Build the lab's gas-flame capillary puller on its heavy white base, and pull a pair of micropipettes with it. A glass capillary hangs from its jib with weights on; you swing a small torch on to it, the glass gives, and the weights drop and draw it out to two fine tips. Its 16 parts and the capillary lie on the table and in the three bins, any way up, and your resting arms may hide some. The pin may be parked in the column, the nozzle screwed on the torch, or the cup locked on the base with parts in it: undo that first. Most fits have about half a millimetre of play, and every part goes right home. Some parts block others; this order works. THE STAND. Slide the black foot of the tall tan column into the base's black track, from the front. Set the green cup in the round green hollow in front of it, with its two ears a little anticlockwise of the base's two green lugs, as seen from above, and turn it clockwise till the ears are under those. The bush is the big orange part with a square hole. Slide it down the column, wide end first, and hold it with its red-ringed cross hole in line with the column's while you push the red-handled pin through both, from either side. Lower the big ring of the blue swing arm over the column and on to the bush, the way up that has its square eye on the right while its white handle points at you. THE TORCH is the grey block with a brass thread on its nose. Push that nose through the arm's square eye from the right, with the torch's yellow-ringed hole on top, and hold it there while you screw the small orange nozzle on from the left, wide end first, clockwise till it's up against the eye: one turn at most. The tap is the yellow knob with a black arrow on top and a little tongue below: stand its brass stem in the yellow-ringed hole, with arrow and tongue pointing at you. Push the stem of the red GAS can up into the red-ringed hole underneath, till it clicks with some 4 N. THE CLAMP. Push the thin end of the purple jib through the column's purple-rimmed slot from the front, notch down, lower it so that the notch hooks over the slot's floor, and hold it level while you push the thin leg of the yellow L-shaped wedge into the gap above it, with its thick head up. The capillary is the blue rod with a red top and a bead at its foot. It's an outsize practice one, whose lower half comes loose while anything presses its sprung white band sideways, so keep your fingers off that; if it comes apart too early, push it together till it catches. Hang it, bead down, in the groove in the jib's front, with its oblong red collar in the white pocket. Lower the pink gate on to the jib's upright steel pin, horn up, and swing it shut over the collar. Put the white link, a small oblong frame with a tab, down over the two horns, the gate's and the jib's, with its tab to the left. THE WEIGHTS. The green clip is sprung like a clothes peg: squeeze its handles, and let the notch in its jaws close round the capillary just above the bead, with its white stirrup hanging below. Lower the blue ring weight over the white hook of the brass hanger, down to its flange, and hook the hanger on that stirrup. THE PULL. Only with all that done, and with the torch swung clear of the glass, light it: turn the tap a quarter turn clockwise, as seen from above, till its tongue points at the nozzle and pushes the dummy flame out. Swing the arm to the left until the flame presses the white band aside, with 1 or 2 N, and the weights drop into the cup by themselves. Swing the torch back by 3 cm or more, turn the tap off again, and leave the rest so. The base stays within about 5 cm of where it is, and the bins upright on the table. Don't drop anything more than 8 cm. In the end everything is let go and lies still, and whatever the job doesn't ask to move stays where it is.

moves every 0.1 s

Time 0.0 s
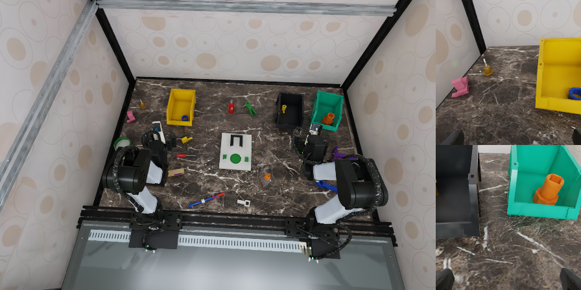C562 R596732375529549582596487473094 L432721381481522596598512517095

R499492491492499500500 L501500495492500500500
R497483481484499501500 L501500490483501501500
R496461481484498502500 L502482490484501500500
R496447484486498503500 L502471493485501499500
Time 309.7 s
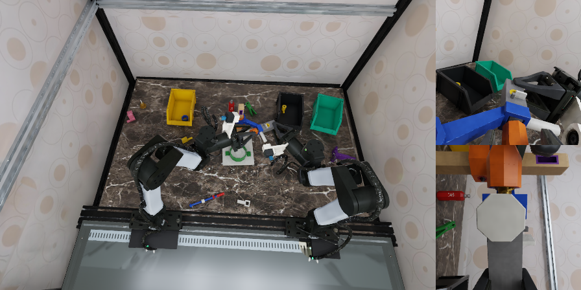C562 R549700373442497581499400496024 L529696363593497535532466412041

L508512504497499503500
L506511504497499502500
L504511504497499502500
L504511503497499502500
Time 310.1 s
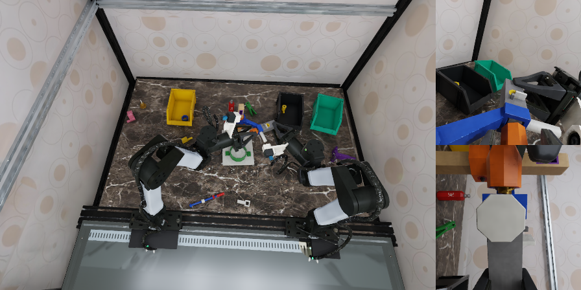C562 R549700373442497581499400496024 L530696363594497535532465412041

L503511503498499502500
L503511503498499502500
L503510503498499502500
L502505502
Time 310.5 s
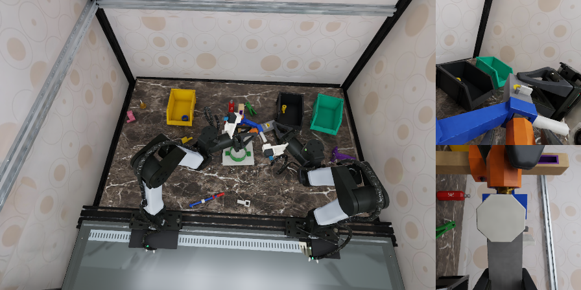C562 R549700373442497581499400496024 L531699364593499536533464413041

hold
hold
hold
L500500500500500500495
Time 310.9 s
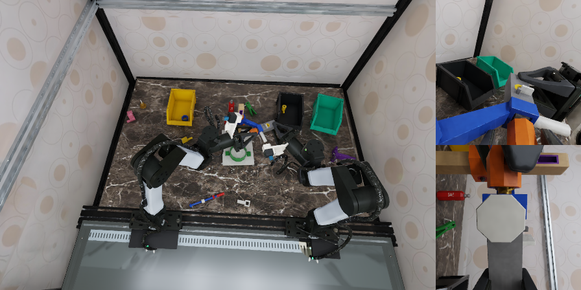C562 R549700373442497581499400496024 L531699364593500536534464413040

L500500500500500500495
L500500499500500500492
L500500499500500500492
L500500499500500500492
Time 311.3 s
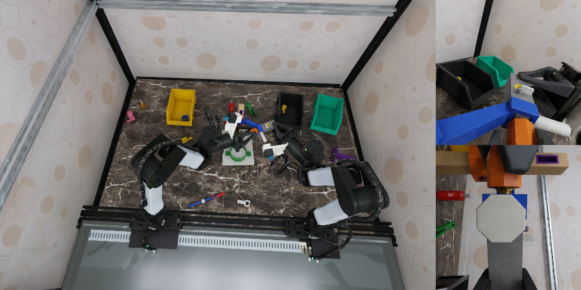C562 R549700373442497581499400496024 L531699364593500536534464413030

L500500500500500500492
L500500500500500500492
L500500500500500500492
L499500501500500500492
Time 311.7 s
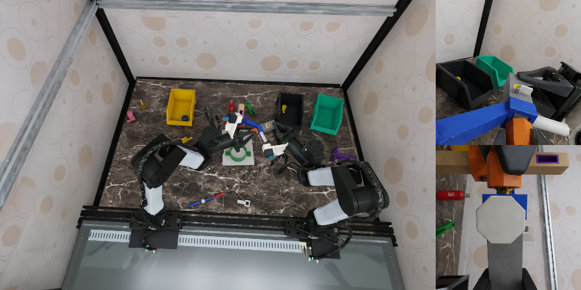C562 R549700373442497582499400496024 L531699364593500536534464413023

L499500500500500500495
L499500500500500500495
L499500500500500500506
hold
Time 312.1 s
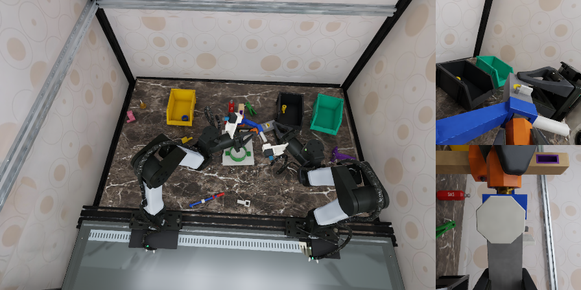C562 R549700373442497582499400496024 L531699364593500536534464413023

hold
hold
L500500500516500507500
L500500500532499513500
L501500500545499518500
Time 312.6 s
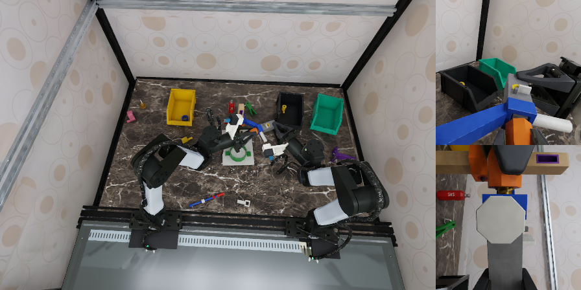C562 R549700373442497582499400496024 L531699364593500536535480409023

L501500500552499521500
L501500500555499522500
L501500501556499523500
L501500501557498523500
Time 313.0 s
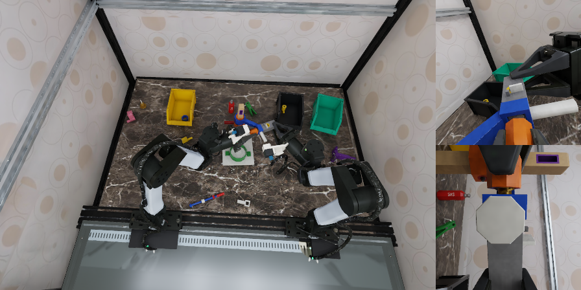C562 R549700373442497582499400496024 L531700364593500536534534412023

L501500501558498523500
L501500501558498523500
L501500502558498523500
L501500502558498523500
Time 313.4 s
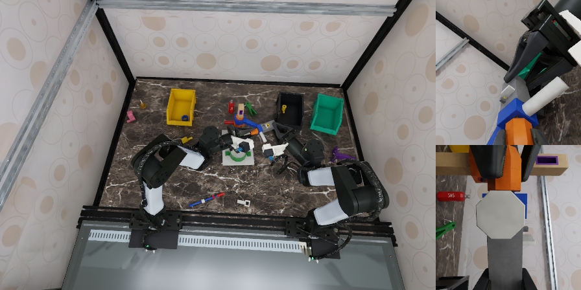C562 R549700372442497581500400496024 L532701364594500535521581445023

L501500502558498523500
L501499502558498523500
L501499502558498522500
L501499502557498522500
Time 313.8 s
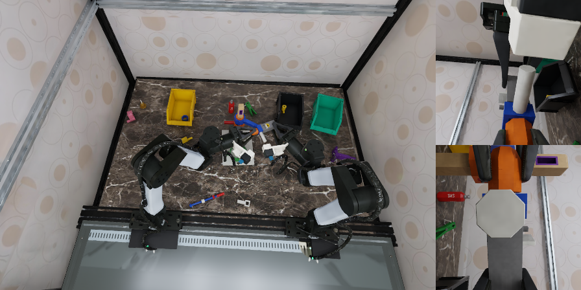C562 R549700372442497581500400496024 L531701364594500535501600497023

L501499502557498522500
L501498502542499516500
L501498502526499510500
L501498502514499505500
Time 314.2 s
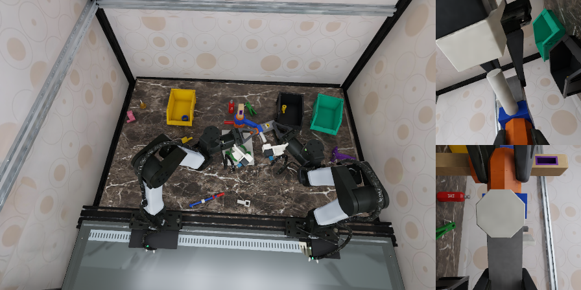C562 R549700372442497581500400496024 L531701365594500535487593535023

L501498502507500502500
L501498502504500500500
L501498502
L501498502
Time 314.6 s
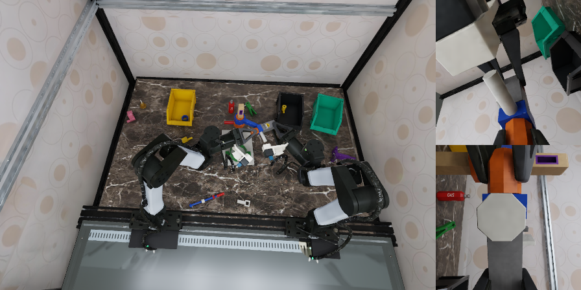C562 R549700373442497581500400496024 L532701365594500535485591539023

L500498501
L500498500
L499498500
hold
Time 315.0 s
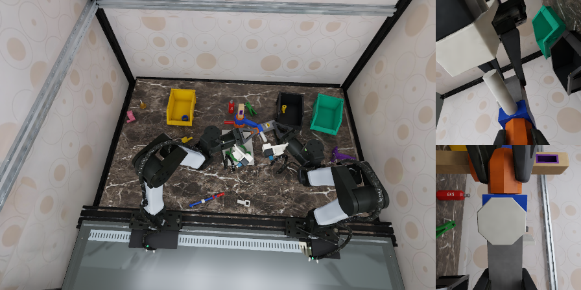C562 R549700373442497582500400496024 L532701366594500535485591539023

hold
hold
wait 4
L500499500500499500517
L500499500500499500517
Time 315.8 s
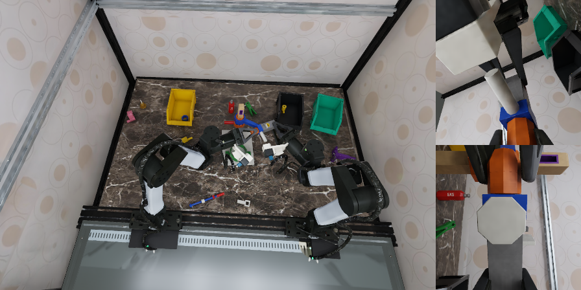C562 R549700373442497582500400496024 L532701366594499535486591540034

L500500500500499500511
L500502500
L500503500
L500503500
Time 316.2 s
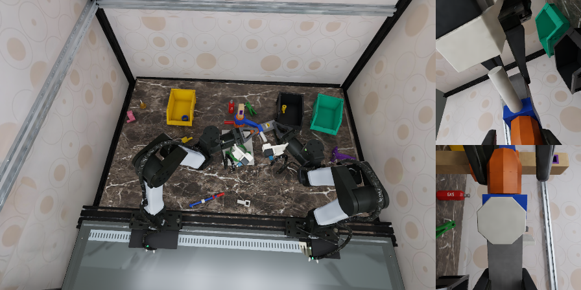C562 R549700373442497582499400496024 L532700366594498535487590541039

L499503500
L498503499
L494504496
L489503494
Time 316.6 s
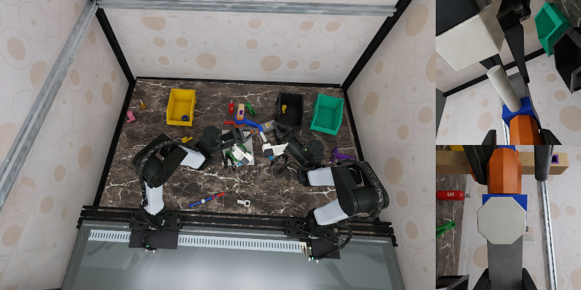C562 R549700373442497582499400496024 L531701366593498536486591540039

L485503493
L484498493
L489495494
L494495494480503491500
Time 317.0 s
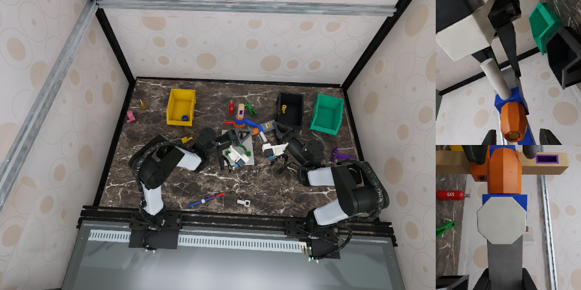C562 R549700373442497582499400496024 L527702365593500538485592537039

L497496494459503482500
L498496495442504475500
L498496495433504472500
L498496495429504470500
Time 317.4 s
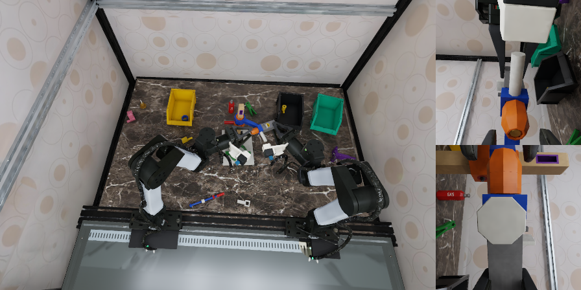C562 R549700373442497582499400496024 L527702364593500538505599486039

L498496495427504469500
L498496495426503469500
L498496495426504469500
L501496496446503477500
